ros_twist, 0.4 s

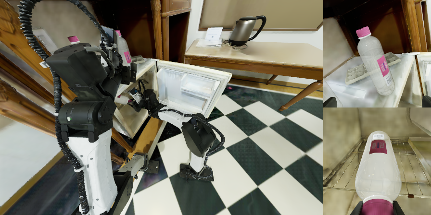R 311 283 302, 24 96 -12, 97 -25 -1, 29. L 240 206 592, 98 19 5, 20 -93 -31, 94. Camera -91 -4 722, 65 12 -75, 12 -99 -6

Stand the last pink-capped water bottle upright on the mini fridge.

right_twist: {linear: {x: -0.038, y: -0.134, z: -0.001}, angular: {x: 0.01, y: 0.07, z: 0.01}}
right_gripper: {position: 0.000}
left_twist: {linear: {x: 0.023, y: -0.036, z: -0.005}, angular: {x: 0.37, y: 0.02, z: -0.26}}
left_gripper: {position: 0.094}
